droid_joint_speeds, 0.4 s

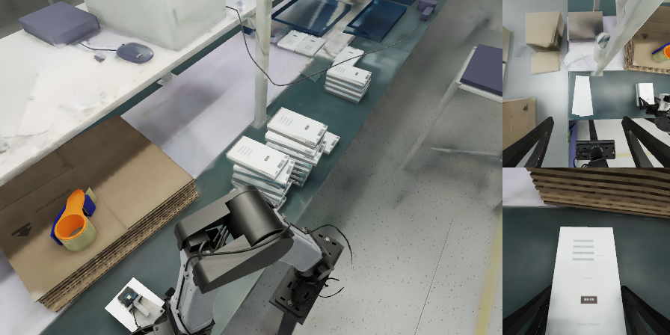R joints 64 120 46 6 39 55, 250 -42 50, 69 -1 -72, 1 -100 2, 93. L joints 13 76 98 -83 7 12, 275 357 422, 50 -2 -87, -2 -100 1, 95. Camera -44 -4 834, 35 -53 -77, -82 -57 1

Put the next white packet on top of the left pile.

[0.00, -0.27, -0.11, -0.01, 0.01, 0.00, 0.00, 0.00, 0.00, 0.00, 0.00, 0.00, 0.00, 0.00]
